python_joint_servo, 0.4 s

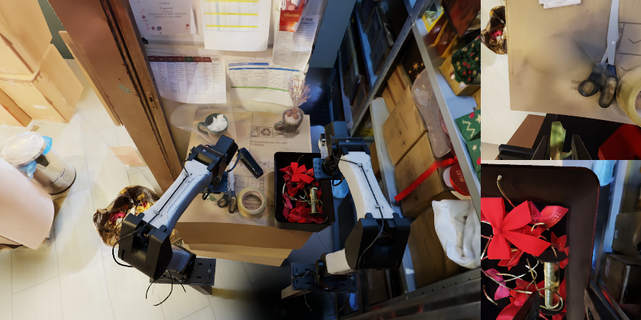R joints 3 87 74 -67 3 -1, 302 -223 149, 19 -4 -98, 6 -100 5, 41. L joints -25 80 69 -74 -11 -27, 236 155 149, 14 15 -98, 5 -99 -14, 22. Camera -122 42 979, 49 2 -87, 5 -100 1
right.servo_j([0.054, 1.511, 1.290, -1.166, 0.055, -0.016])
right.gripper.move(0.041)
left.servo_j([-0.444, 1.404, 1.198, -1.298, -0.188, -0.472])
left.gripper.move(0.022)

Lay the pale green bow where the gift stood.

right.servo_j([0.247, 1.324, 0.924, -0.900, 0.279, 0.189])
left.servo_j([-0.179, 1.421, 1.111, -1.159, -0.121, -0.163])
left.gripper.move(0.000)
